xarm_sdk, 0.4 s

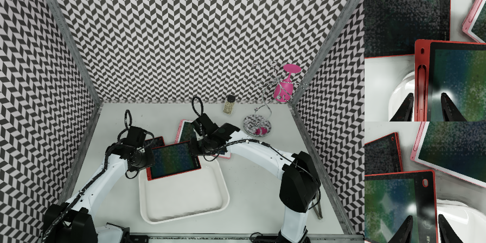R 333 26 129, 29 34 -89, 17 -94 -30, 33. L 283 219 121, 35 -17 -92, 25 -93 27, 34. Camera -120 75 882, 63 0 -77, 1 -100 0
right.set_servo_cartesian([333.2, 25.5, 129.1, -161.2, -19.2, 4.1])
right.set_gripper_position(308)
left.set_servo_cartesian([283.2, 219.2, 121.2, 163.9, -16.6, 19.8])
left.set_gripper_position(314)

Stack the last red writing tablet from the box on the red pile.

right.set_servo_cartesian([386.1, 75.2, 146.1, -153.9, -21.5, 6.9])
left.set_servo_cartesian([355.9, 221.5, 142.3, 156.4, -21.6, 19.1])
left.set_gripper_position(306)
